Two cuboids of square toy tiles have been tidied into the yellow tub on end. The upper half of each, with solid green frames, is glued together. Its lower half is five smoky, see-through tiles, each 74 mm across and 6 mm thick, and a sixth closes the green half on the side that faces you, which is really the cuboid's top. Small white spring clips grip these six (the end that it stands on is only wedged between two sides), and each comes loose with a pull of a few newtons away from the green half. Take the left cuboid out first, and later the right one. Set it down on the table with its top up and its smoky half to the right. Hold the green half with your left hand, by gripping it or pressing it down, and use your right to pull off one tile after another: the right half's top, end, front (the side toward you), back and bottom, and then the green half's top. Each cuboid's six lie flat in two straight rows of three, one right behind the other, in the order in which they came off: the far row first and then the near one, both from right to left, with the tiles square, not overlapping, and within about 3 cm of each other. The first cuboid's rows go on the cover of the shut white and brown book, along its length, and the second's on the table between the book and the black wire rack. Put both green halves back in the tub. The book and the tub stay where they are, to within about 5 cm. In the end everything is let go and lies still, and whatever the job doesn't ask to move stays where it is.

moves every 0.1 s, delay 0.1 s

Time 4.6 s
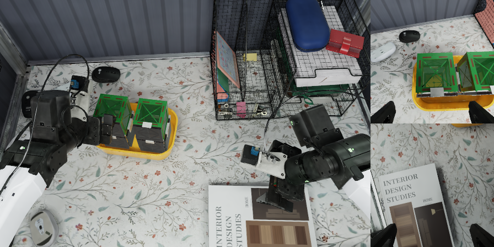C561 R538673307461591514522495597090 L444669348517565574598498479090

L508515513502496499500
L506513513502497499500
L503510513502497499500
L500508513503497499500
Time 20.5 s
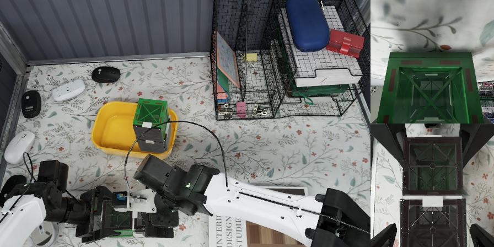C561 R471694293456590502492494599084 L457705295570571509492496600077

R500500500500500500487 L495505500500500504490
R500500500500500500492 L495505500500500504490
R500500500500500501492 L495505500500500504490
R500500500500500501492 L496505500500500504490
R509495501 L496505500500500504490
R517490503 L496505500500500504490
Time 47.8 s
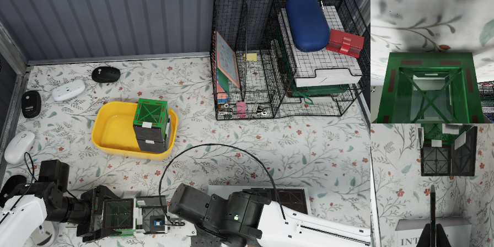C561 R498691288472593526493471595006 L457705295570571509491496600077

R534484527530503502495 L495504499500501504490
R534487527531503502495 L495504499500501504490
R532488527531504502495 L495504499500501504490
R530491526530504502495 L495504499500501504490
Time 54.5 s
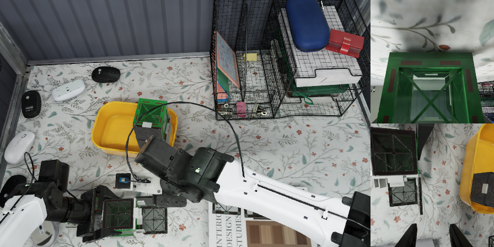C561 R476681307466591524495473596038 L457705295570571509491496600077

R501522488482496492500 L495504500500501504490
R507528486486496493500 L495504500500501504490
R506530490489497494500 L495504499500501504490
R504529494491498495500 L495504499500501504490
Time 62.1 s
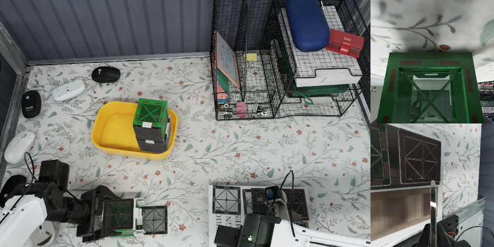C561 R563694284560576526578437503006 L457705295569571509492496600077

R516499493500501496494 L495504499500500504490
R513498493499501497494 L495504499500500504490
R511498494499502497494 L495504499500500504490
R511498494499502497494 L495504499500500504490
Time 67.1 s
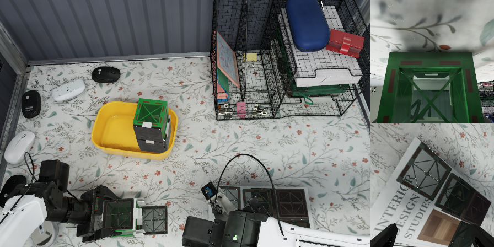C561 R527693292521588543574457552089 L457705295569571509492496600077

R453506502496474517500 L495504499500500504490
R451505503496474518500 L495504499500500504490
R449503504497474519500 L495504499500500504490
R447501504497473520500 L495504499500500504490
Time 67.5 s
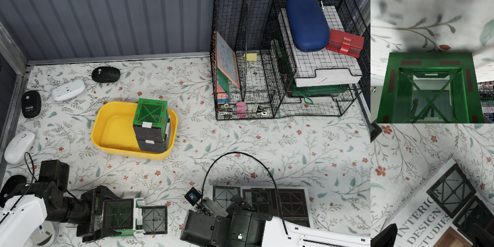C561 R517696292503591541563467570089 L457705295569571509492496600077

R446500504497472520500 L495504499500500504490
R445499503498472521500 L495504499500500504490
R445499502498472521500 L495504499500500504490
R445502501497471520500 L495504499500500504490
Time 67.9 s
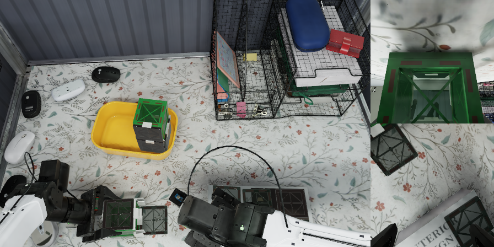C561 R505697293481592535549477584089 L457705295569571509492496600077

R445502501497471519500 L495504499500500504490
R445500501497471520500 L495504499500500504490
R444497500498471521500 L495504499500500504490
R443493501498470523500 L495504499500500504490
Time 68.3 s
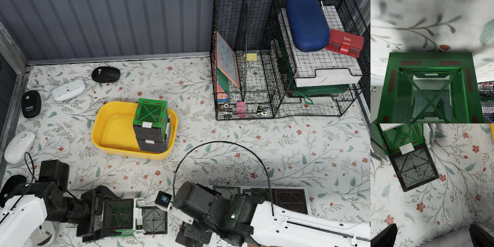C561 R494701294465591524529486595089 L457705295569571509492496600077

R441490502499470524500 L495504499500500504490
R440487502499471525500 L495504499500500504490
R452484501500478521500 L495504499500500504490
R461490499501483519500 L495504499500500504490
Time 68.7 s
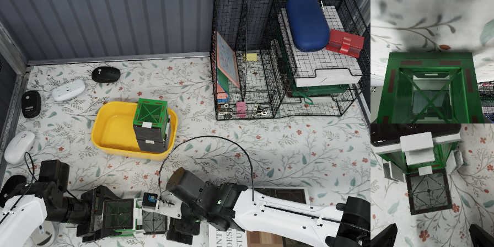C561 R482705295451587509507494600089 L457705295569571509492496600077

R469495499502487517500 L495504499500500504490
R472500501502489515500 L495504499500500504490
R476502502501491513500 L495504499500500504490
R482501501501493511500 L495504499500500504490
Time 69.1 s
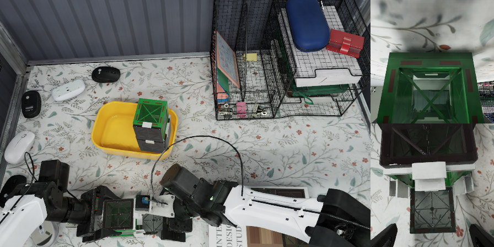C561 R476707294444583503497494600089 L457705295569571509492496600077

R485499500501495510500 L495504499500500504490
R487499499501496509500 L495504499500500504490
R490501499500497508500 L495504499500500504490
R491504498500497507500 L495504499500500504490
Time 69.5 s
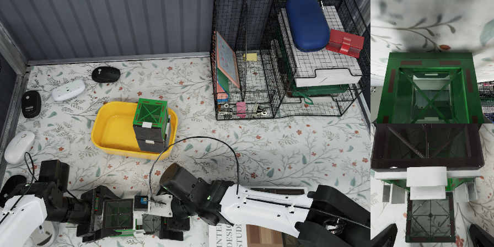C561 R474708295442581502495494600089 L457705295569571509492496600077

R492504498500497507500 L495504499500500504490
R492501498500497507500 L495504499500500504490
R491498498500497507500 L495504499500500504490
R491496499500497508500 L495504499500500504490
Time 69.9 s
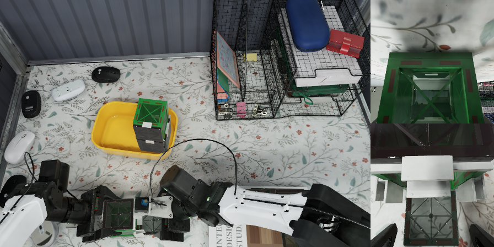C561 R475711294442581502494494600089 L457705295569571509492496600077

R491496499500497507500 L495504499500500504490
R492496498500497507500 L495504499500500504490
R492496498500498507500 L495504499500500504490
R493497499500498506500 L495504499500500504490
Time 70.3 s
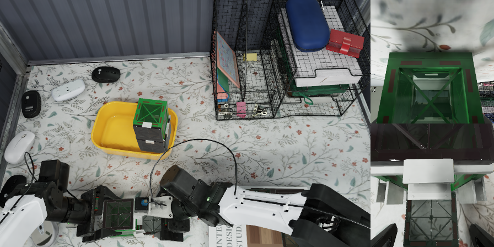C561 R474711294441580501494494600089 L457705295569571509492496600077

R493496500500499505500 L495504499500500504490
R494496501500499504500 L495504499500500504490
R497497501 L495504499500500504490
L495504499500500504490
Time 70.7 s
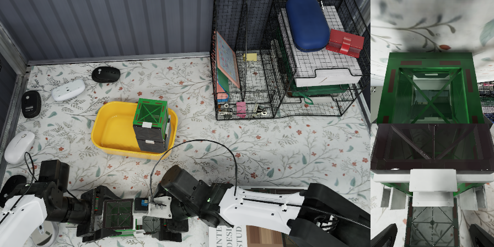C561 R472710294437578500492494600089 L457705295569571509492496600077

L495504499500500504490
L495504499500500504490
L495504499500500504490
R501505499 L495504499500500504490
R501509498500501499500 L495504499500500504490
R500511498 L495504499500500504490
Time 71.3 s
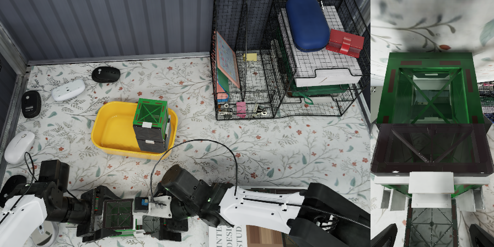C561 R472710294436577500492494600089 L457705295569571509492496600077

R499509498 L495504499500500504490
R498506501 L495504499500500504490
R498506501 L495504499500500504490
R498507501 L495504499500500504490
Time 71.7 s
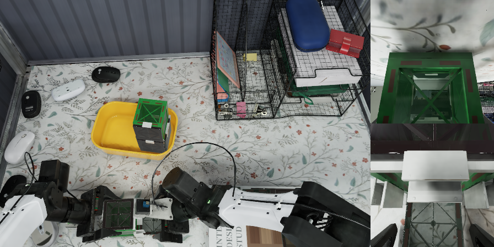C561 R473713294437577500492494600089 L457705295569571509492496600077

R499507501 L495504499500500504490
R498504501 L495504499500500504490
R498500501 L495504499500500504490
R498499501 L495504499500500504490
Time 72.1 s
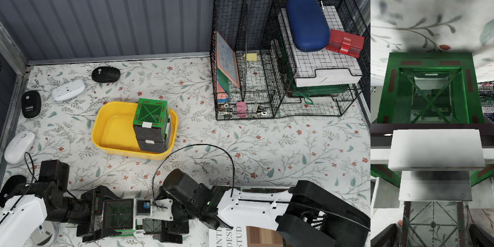C561 R473715294437577500492494600089 L457705295569571509492496600077

L495504499500500504490
L495504499500500504490
L495504499500500504490
L495504499500500504490
L495504499500500504490
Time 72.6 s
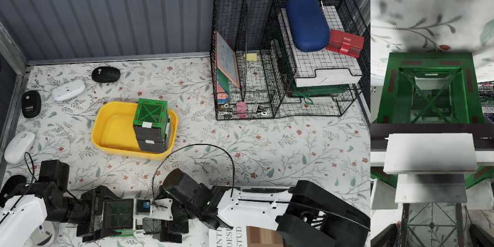C561 R473715294437577500493494600089 L457705295569571509492496600077

L495504499500500504490
L495504499500500504490
L495504499500500504490
L495504499500500504490
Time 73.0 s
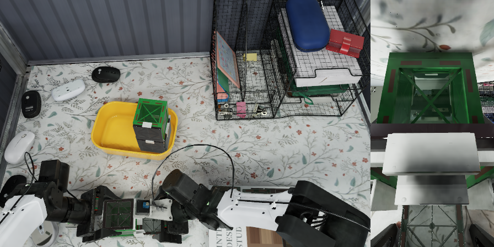C561 R473715294437578501494494600089 L457705295569571509492496600077

L495504499500500504490
R500499500500501500476 L495504499500500504490
R500499500500501500476 L495504499500500504490
R500499500500500500487 L495504499500500504490
R500500500500500500492 L495504499500500504490
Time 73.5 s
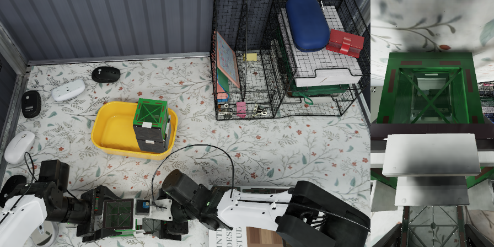C561 R473715294437578501494494600074 L457705295569571509492496600077

R500499500500500500492 L495504499500500504490
R500499500500500500492 L495504499500500504490
R508495502501500501490 L495504499500500504490
R515491504501499501490 L495504499500500504490
R524487503 L495504499500500504490
R531483501500498499490 L495504499500500504490
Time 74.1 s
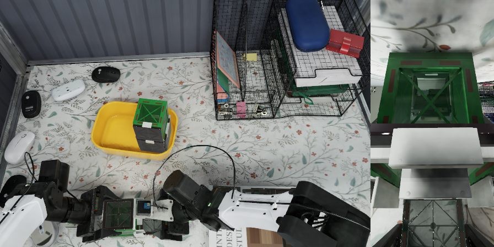C561 R474715294437577501494493600074 L457705295569571509492496600077

R533474499 L495504499500500504490
R531468495499496501490 L495504499500500504490
R534469491498496501490 L495504499500500504490
R537473488497496500490 L495504499500500504490
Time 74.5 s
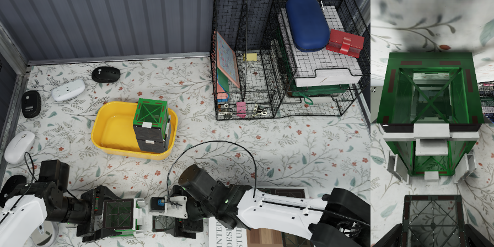C561 R482709294437578503495492600074 L457705295569571509492496600077

R541480486497497499490 L495504499500500504490
R542483485497497499490 L495504499500500504490
R543487485497498499490 L495504499500500504490
R542489486 L495504499500500504490
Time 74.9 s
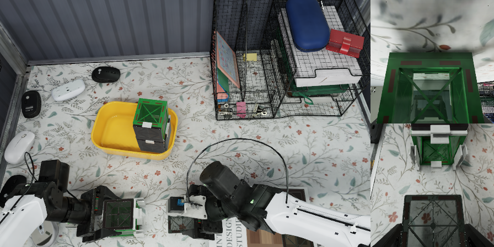C561 R494701292436577502495492600074 L457705295569571509492496600077

R542492486498499499490 L495504499500500504490
R541495486 L495504499500500504490
R542497485498499499490 L495504499500500504490
R542499485 L495504499500500504490
